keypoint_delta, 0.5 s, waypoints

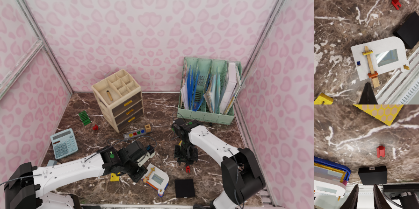R 114 813 304, -7 98 -21, 99 4 -16, 27. L -74 794 258, 38 92 10, 66 -20 -72, 0. Camera 912, -1 77 63, 100 1 0

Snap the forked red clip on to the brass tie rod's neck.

R525521494513507540523503556 L505510542502489425512496429
